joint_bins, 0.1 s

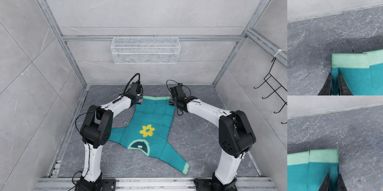R joints 24 111 80 -19 24 26, 485 -162 117, 69 -13 -71, -19 -98 -1, 11. L joints -25 122 91 -18 -9 -9, 521 106 89, 65 -11 -75, -19 -98 -2, 12. Camera -47 64 799, 64 0 -77, 0 -100 0

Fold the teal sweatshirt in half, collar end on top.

129 124 135 128 130 121 0 127 119 129 129 122 128 0
